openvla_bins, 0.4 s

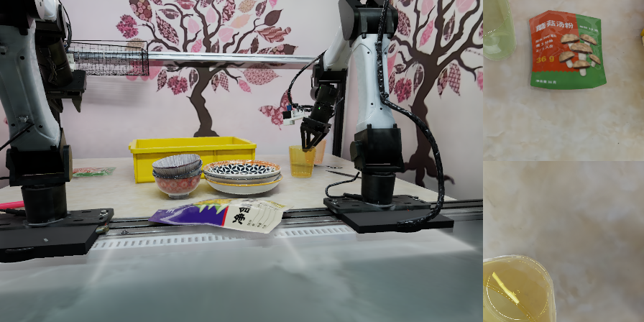R 211 -44 949, -29 92 27, 51 -9 86, 43. L -429 -135 745, -20 57 79, 96 -5 28, 34. Camera 216, 0 -98 -18

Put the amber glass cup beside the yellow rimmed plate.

128 128 128 128 129 129 107 128 128 128 128 128 128 94
